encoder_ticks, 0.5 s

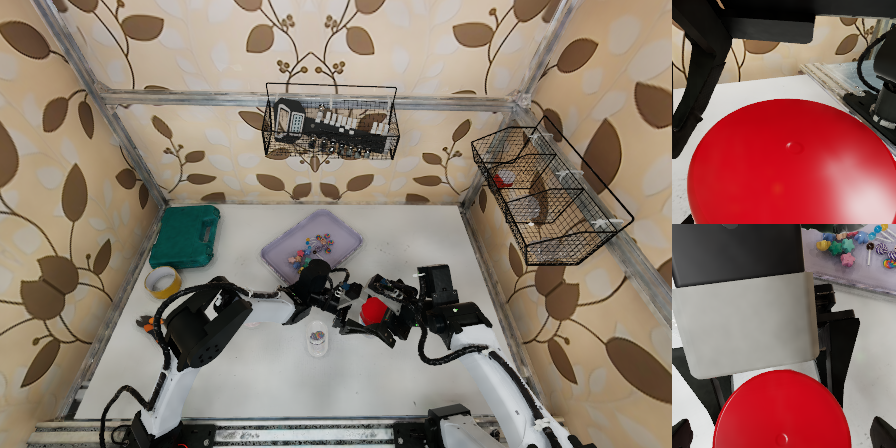R joints 9 63 45 -40 -34 -42, 247 -170 152, 35 62 -70, 87 -49 0, 97. L joints -46 128 71 36 62 17, 251 -164 106, -33 -93 -16, -94 33 2, 73. Camera -61 -50 850, 64 -3 -77, -1 -100 2
2145,2761,2556,1597,1661,1576,97,1529,3502,2857,2458,2756,2241,73

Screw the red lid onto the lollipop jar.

2101,2779,2674,1456,1658,1525,98,1529,3502,2856,2458,2757,2241,55
